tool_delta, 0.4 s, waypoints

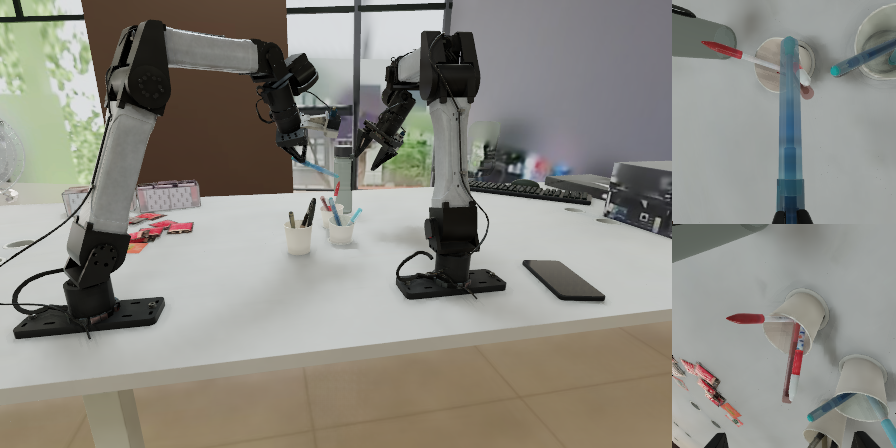R 82 137 999, -51 85 12, 65 48 -59, 63. L -86 117 900, 21 85 49, 5 49 -87, 7. Camera 329, 0 31 95, 100 0 0

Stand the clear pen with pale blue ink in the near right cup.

R519498461499512474506 L545514496506487522493
